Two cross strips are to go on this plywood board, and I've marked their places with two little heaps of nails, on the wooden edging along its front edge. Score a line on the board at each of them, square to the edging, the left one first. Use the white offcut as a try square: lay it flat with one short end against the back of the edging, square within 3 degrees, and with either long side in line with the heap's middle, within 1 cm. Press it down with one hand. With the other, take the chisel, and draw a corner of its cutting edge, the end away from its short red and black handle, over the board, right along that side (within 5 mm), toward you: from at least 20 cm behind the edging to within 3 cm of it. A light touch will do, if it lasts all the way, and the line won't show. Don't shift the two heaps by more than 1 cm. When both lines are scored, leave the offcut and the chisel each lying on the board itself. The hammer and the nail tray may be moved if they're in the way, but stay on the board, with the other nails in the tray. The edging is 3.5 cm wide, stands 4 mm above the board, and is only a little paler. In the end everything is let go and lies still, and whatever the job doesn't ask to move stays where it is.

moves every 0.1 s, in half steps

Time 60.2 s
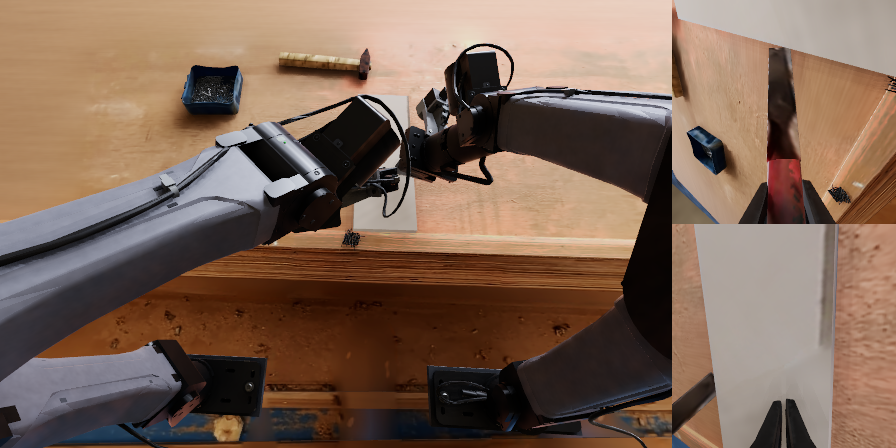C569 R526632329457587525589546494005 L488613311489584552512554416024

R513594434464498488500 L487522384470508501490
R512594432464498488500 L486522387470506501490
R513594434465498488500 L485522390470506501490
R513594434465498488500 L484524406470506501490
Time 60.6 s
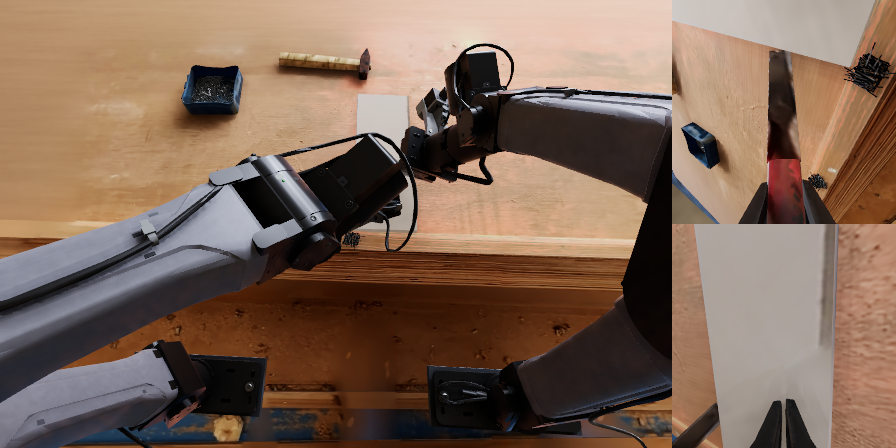C569 R526632329457587525589546494005 L488613303489584553511554416024

R513592434465498488500 L484524410470504501490
R513594434464498488500 L486524414470504501490
R513594434464498488500 L486522414470506501490
R513594434465498488500 L485522416470506501490
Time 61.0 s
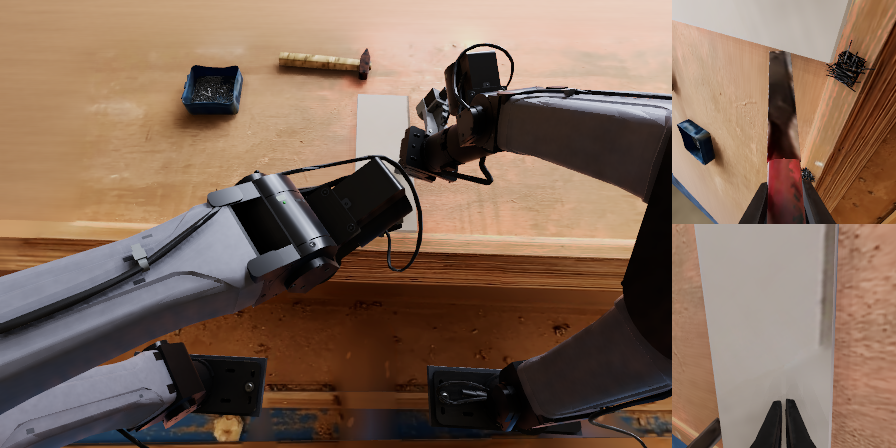C569 R526632329457587525589546494005 L488613298489584553512554416024

R513592434465498488500 L485522421470506501490
R513594434464498488500 L486522423470506503490
R512594432464498488500 L486522425470506503490
R512594432464498488500 L486522425470506503490
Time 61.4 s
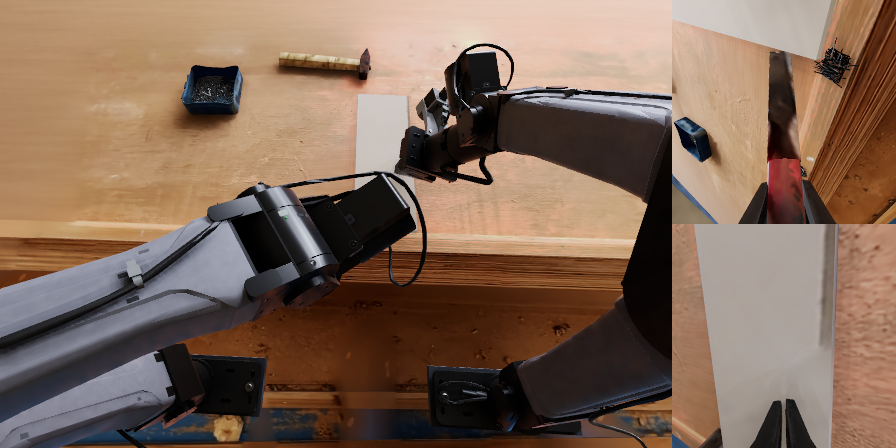C569 R526632329457587525589546494005 L488613295489584553512554416024

R512594432464498488500 L487522431470506501490
R513594434465498488500 L487522435470508501490
R512594432464498488500 L487522440470508501490
R513594434464498488500 L486522442470508501490
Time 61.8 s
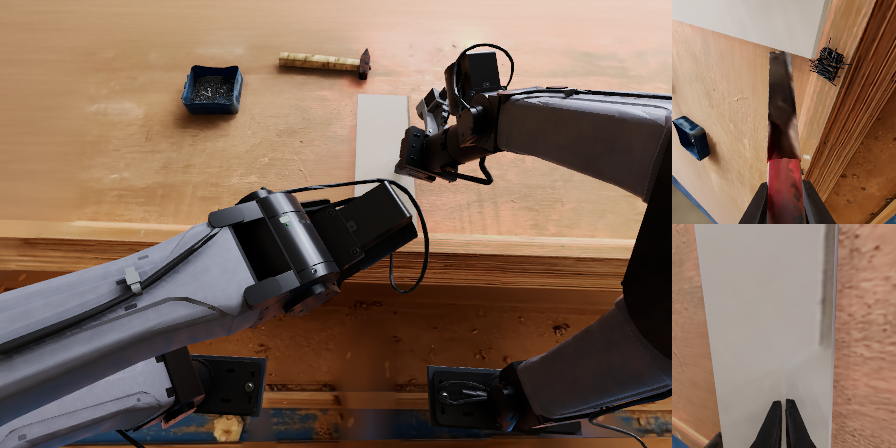C569 R526632329457587525589546494005 L488613294489584552513553416024

R513592434465498488500 L486522442470508501490
R513592434465498488500 L488522442470508501490
R513594434464498488500 L487522444470508503490
R512594432464498488500 L489522452473508504490
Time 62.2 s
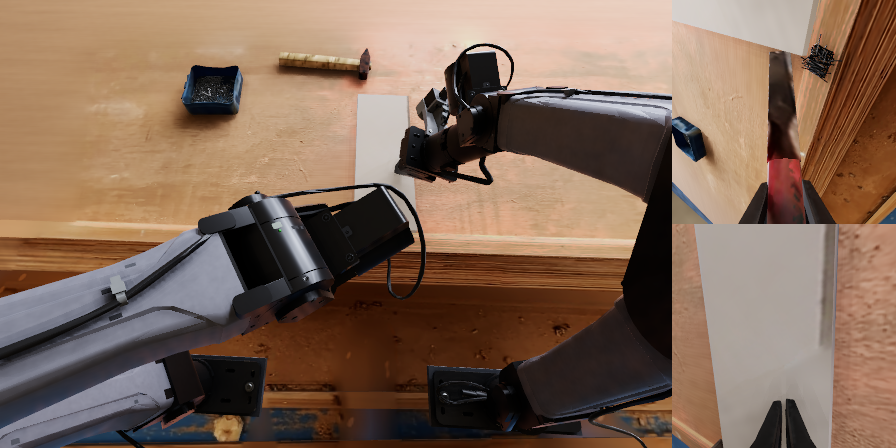C569 R526632329457587525589546494005 L487612292490586551513552415024

R513592434465498488500 L491522458475506503490
R513592434465498488500 L492522460476506505490
R513594434464498488500 L493522461476506505490
R513594434464498488500 L492522464478506504490
R512594432464498488500 L492522464478506504490
R513592434465498488500 L496508495487502502490
R513594434464498488500 L500496529500500500490
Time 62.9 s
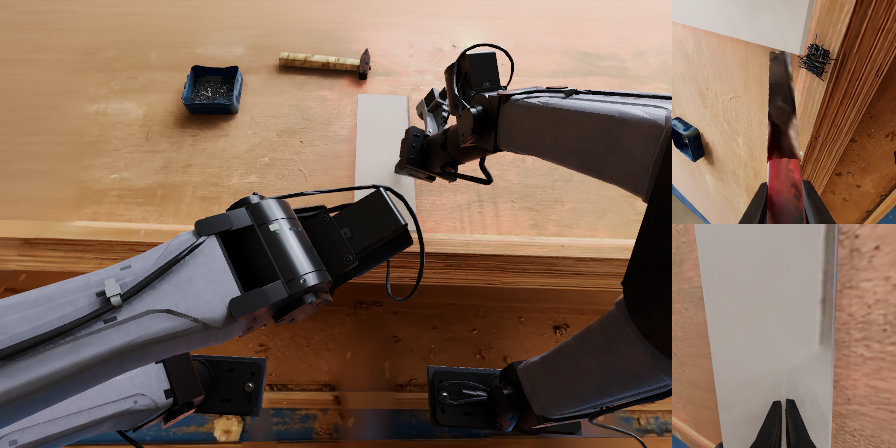C569 R526632329457587525589546494005 L487612291491586550513551415024

R507574446472496491500 L495482545
R501556460478496495500 L491468555
R496530473487496500500 L476448562
R490502487493494503500 L465428563507498501490
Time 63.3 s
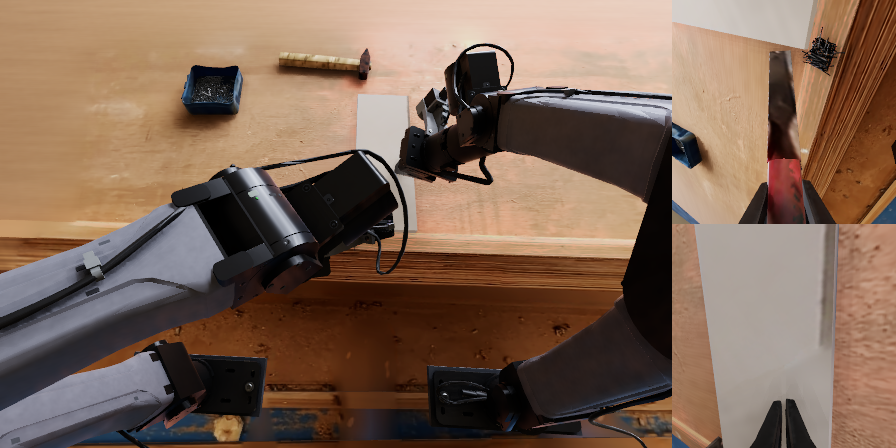C569 R526632329457587525589546494005 L485611295491589544511545411024

R489488490495494503500 L460436570512496497490
R489474492495494503500 L460450574515496489490
R489456492495494504500 L458470580516496477490
R488442494497494504500 L461482585515498466490
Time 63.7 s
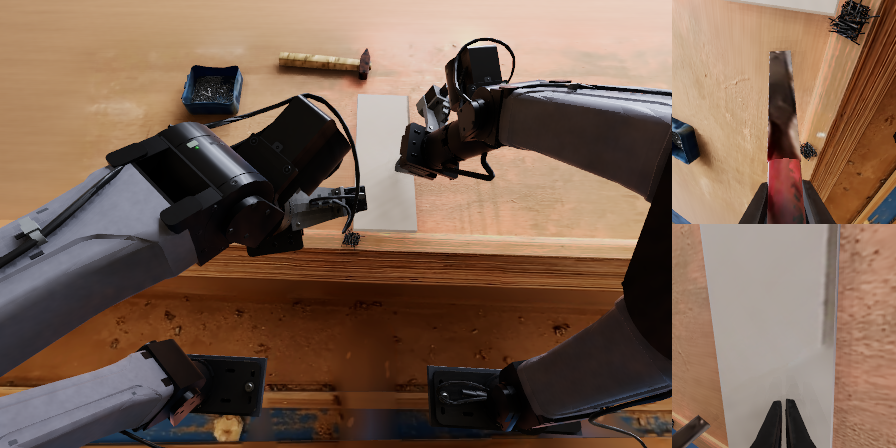C569 R526630329457587525589545494005 L477609300492592539513540409024

R491422491497496504540 L467498593516498455490
R496408486497496504540 L475502602518500445490
R501396479495496503531 L484504611520500435490
R507390472493496503511 L487508612519502432490
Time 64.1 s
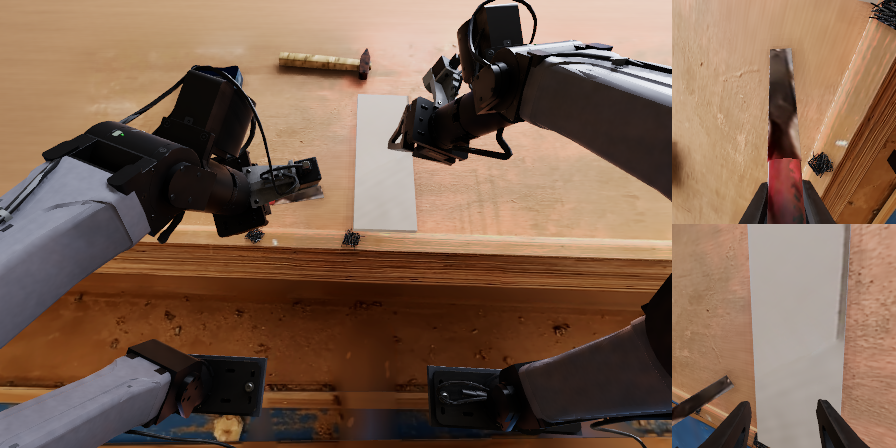C569 R526618331457586527589546495048 L468615307511593534526531409024

R509402467490494502506 L488514616519504427490
R512416464488494503500 L489516618518504425490
R507450463487494502500 L488514614520504426490
R499476465486494504500 L486512611522504430490
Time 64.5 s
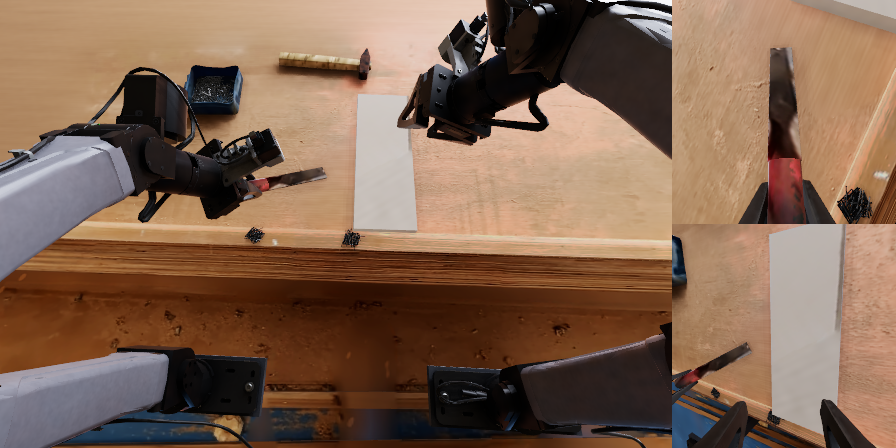C569 R528603331457586528589545496054 L464624318542586530539513409024

R494492469488494503500 L484504603522502434490
R492492477491496504500 L483498599523502441490
R492490484494496505500 L480486598525500450490
R491490486495496504500 L475478598529498458490
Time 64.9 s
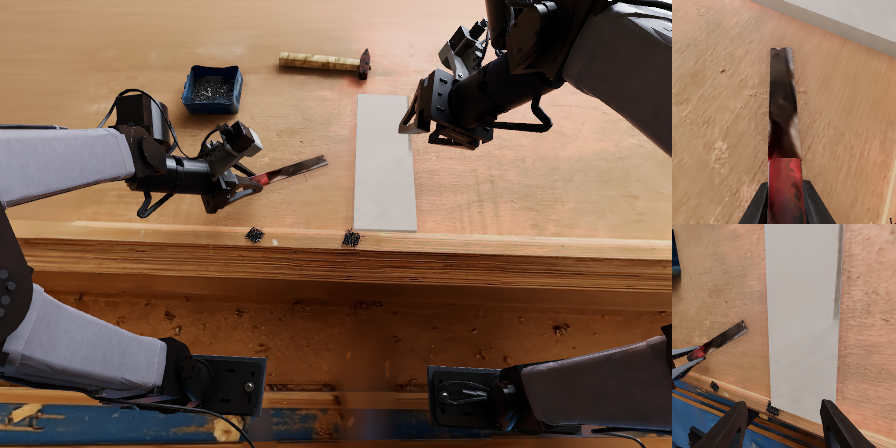C569 R529604328458587525589545495054 L462632324566570527542496410024

R490488489498496505500 L479468583529498473490
R492490493500496504500 L482466566526498485490
R494492496 L486466555523498493490
R497494499 L483470552522498496490
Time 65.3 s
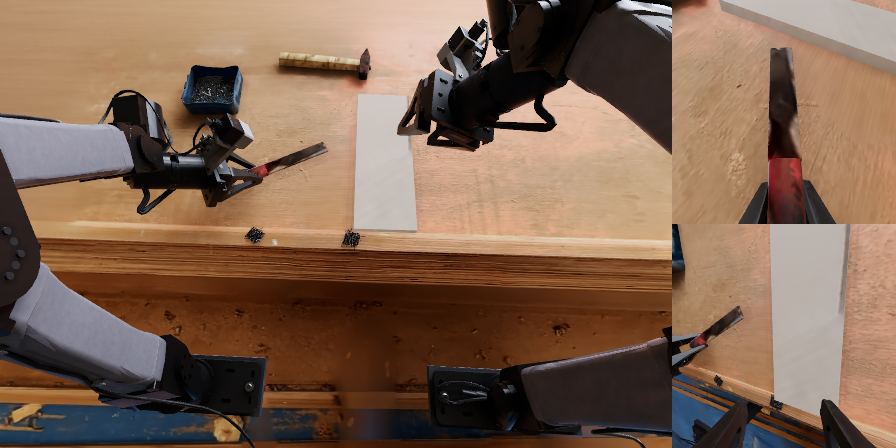C569 R528603327456587523589546495054 L462631328573561530542494409024

R498496501 L479474550522496499490
L479476550520496500490
L480482542516496501490
L486490527510498502490
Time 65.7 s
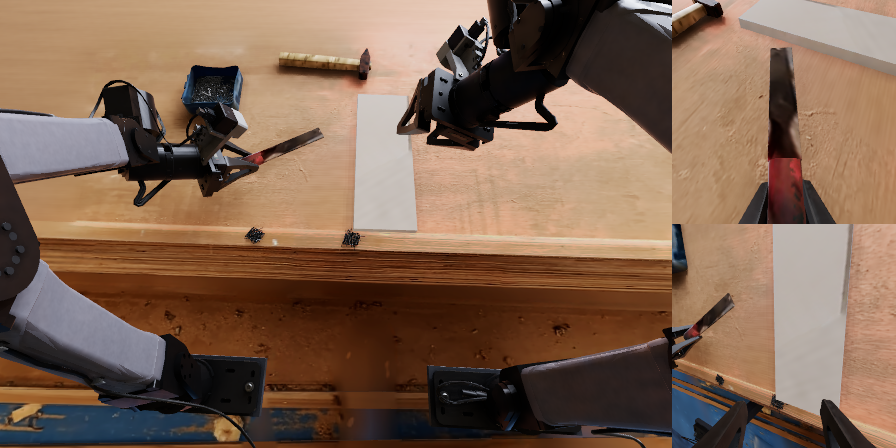C569 R528602327455587523588547496054 L460628334574558535543500409024

L494498512
hold
hold
hold
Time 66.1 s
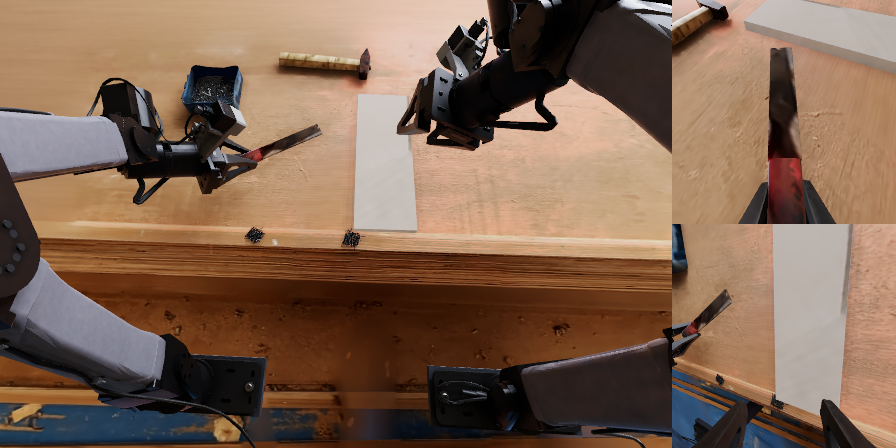C569 R528602327455586523588547496054 L460628335573558536543502410023

L500512500
L500522500
L499534498
L498538496
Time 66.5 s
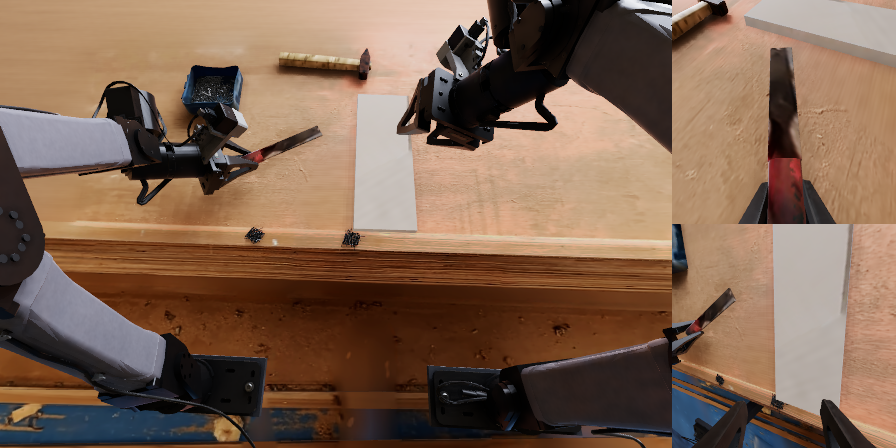C569 R528602327455586523588547496054 L459630336573558536543502410023

L499536494
L502534490
L502530486
L503528483
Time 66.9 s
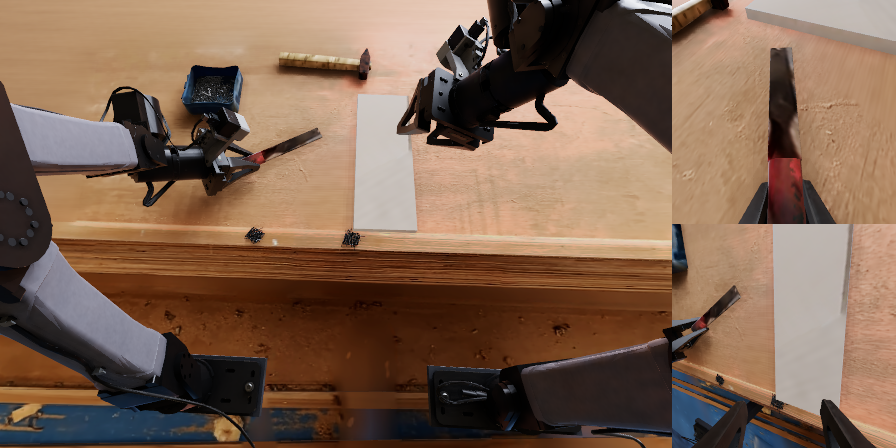C569 R528602327455586523588547496054 L459634337573557537543504410023

L503522483
L502518481
L502516481
L504516480
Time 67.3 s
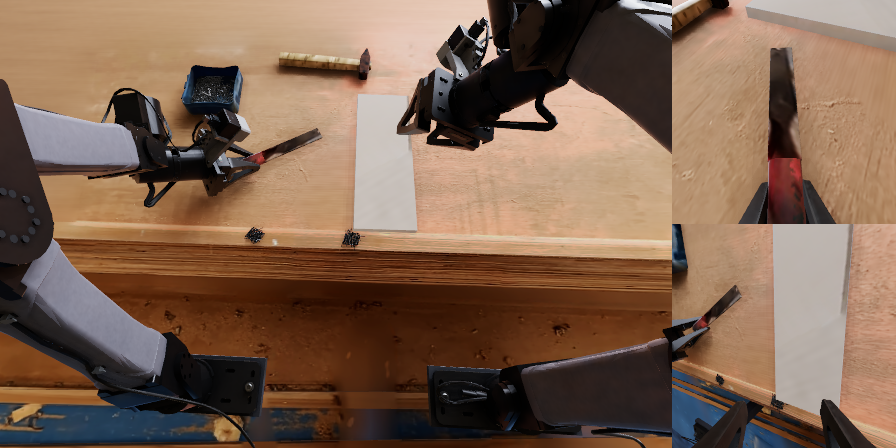C569 R528602327455586523588547496054 L459635337573557537543504410023

L504516480495498498529
L503514483495498498529
L502508490496498500524
L498504496
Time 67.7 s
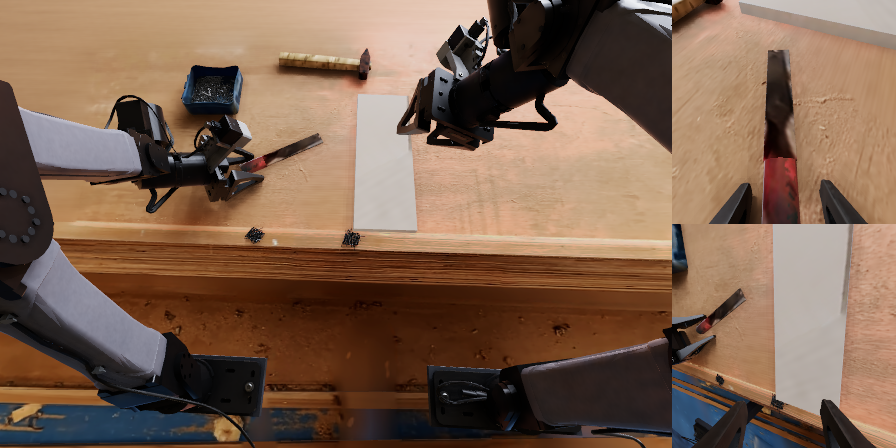C569 R528602327455586523588547496054 L460636335574557536542503409051

L498504496
L498504496
L498504496
L496484495
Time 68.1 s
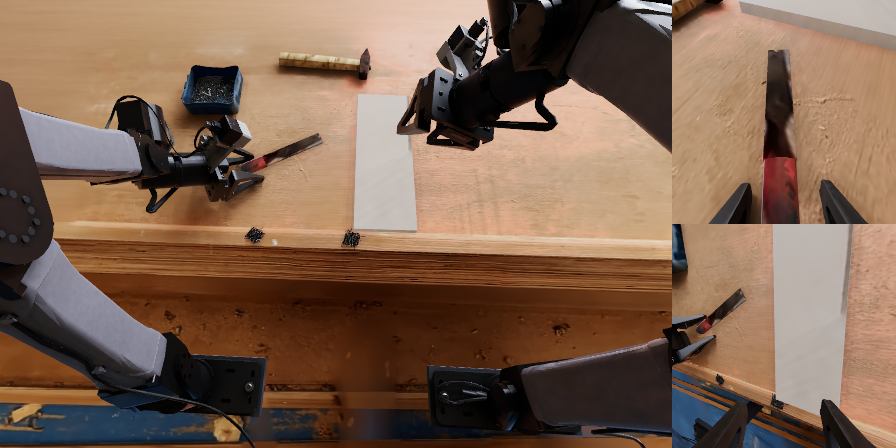C569 R528602327455586523588547496054 L460636335574557536543502410051

L493464494
L488424493
L484386494
L482368500505502502500
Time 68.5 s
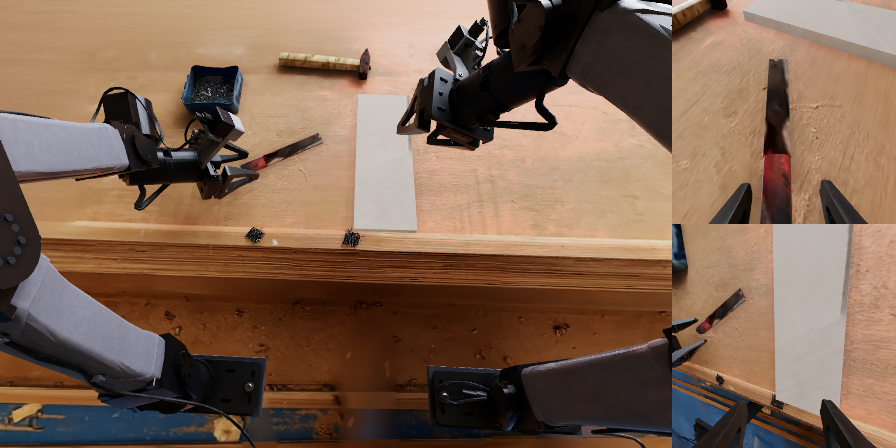C569 R528602327455586523588547496054 L458628334573557537544501410051

L487372500506502504500
L495416489
L501452484
L501472488
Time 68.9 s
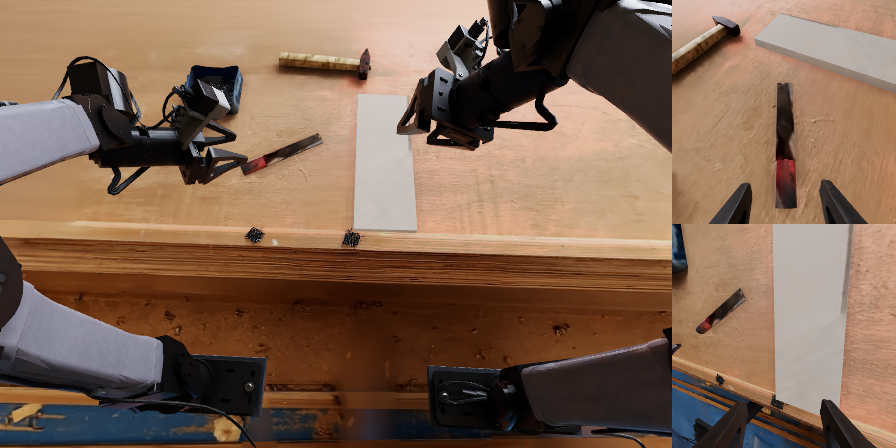C569 R528602327455586523588547496054 L457618334573558537545501410051

L500474496
L498472501
L497470504505504502500
L497472504507504501500
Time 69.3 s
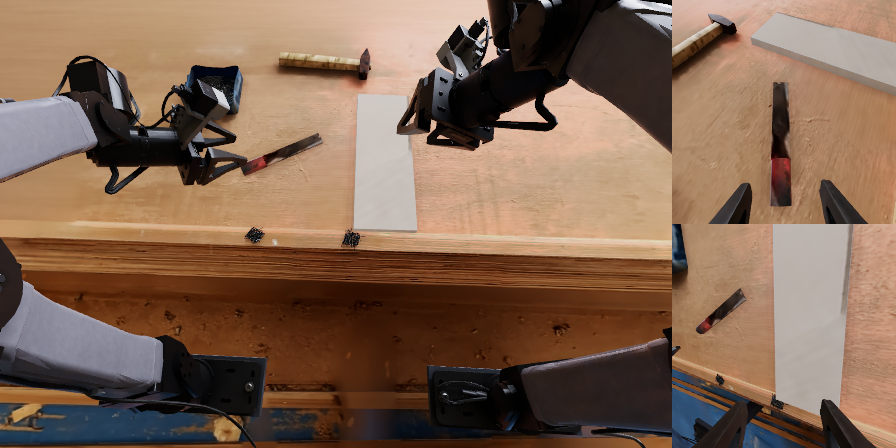C569 R528602327455586523588547496054 L457617334573558536544500410051

L499476503507502501500
L502488499
L502496499
hold
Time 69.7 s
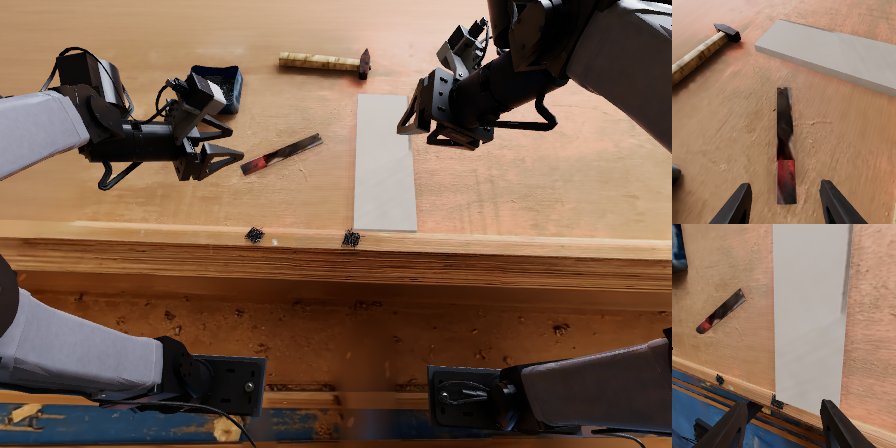C569 R528602327455586523588547496054 L456615334573558537543503410051

hold
hold
hold
hold
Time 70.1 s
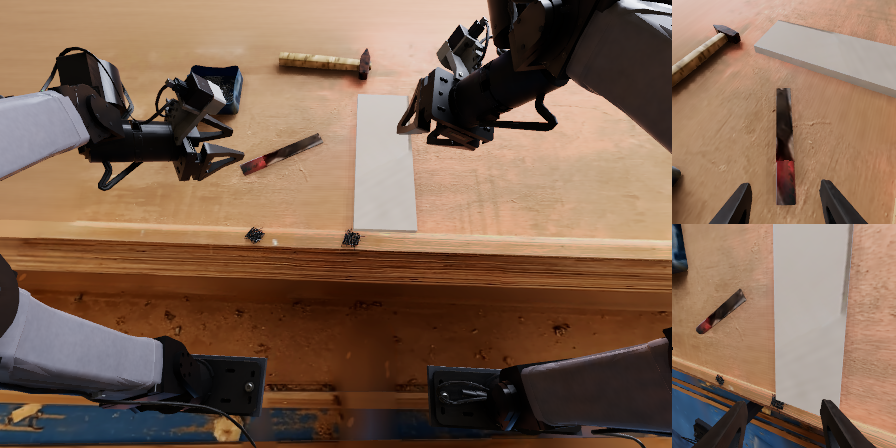C569 R528602327455586523588547496054 L456614334573558537543503410051

hold
hold
L500504500
L500504500
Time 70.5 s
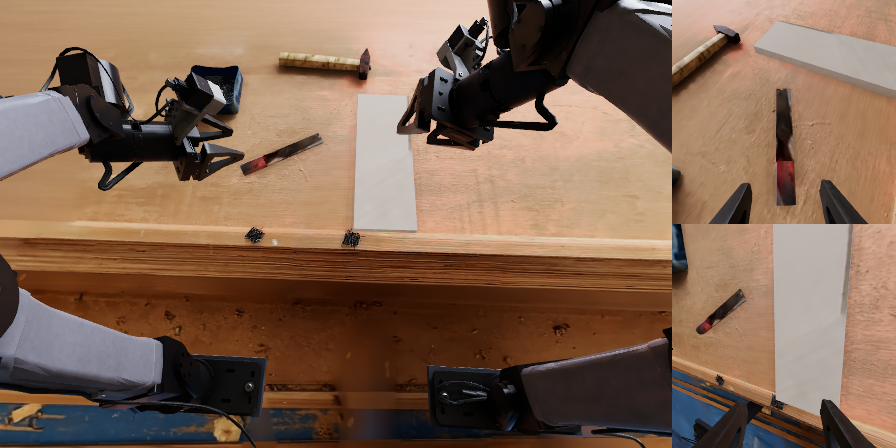C569 R528602327455586523588547496054 L457614334573557537543503410051

hold
hold
hold
hold
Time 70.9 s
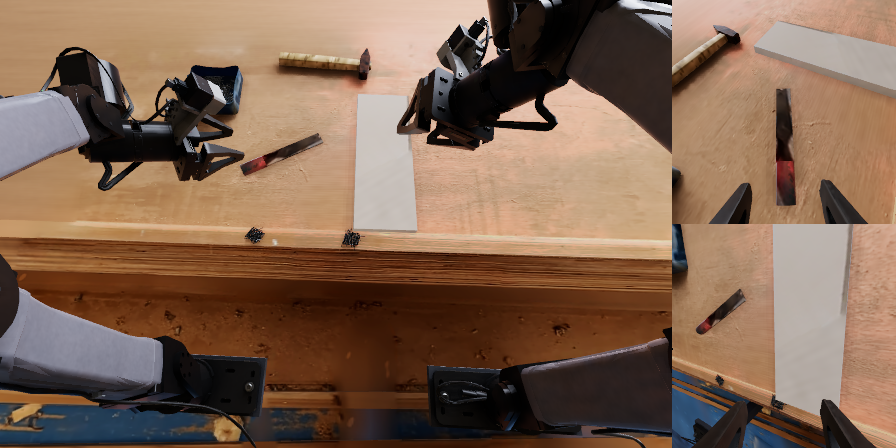C569 R528602327455586523588547496054 L457614334573557537543503410051

hold
hold
hold
hold
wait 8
done
